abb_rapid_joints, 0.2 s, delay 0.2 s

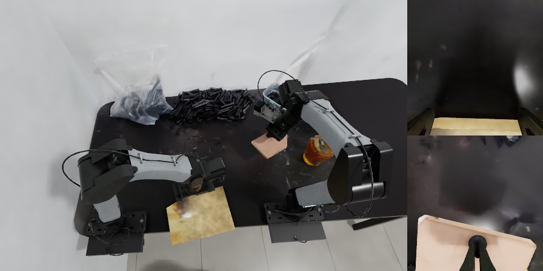R joints 5 79 59 -59 -9 -37, 262 -260 128, 17 18 -97, 69 -73 -1, 7. L joints -72 103 57 -45 -4 -86, 98 39 15, 6 3 -100, 24 -97 -1, 92. Camera -166 12 858, 51 -3 -86, -6 -100 -1
T_ROB_R: MoveAbsJ [5.1,79.0,59.2,-59.3,-9.1,-37.1], vmax, fine, tool0;
T_ROB_R: g_MoveTo 6.9;
T_ROB_L: MoveAbsJ [-72.3,102.8,57.1,-45.1,-3.7,-86.5], vmax, fine, tool0;
T_ROB_L: g_MoveTo 92.2;

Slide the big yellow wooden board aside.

T_ROB_R: g_MoveTo 0.0;
T_ROB_L: MoveAbsJ [-74.6,104.1,60.1,-46.0,-0.3,-84.4], vmax, fine, tool0;
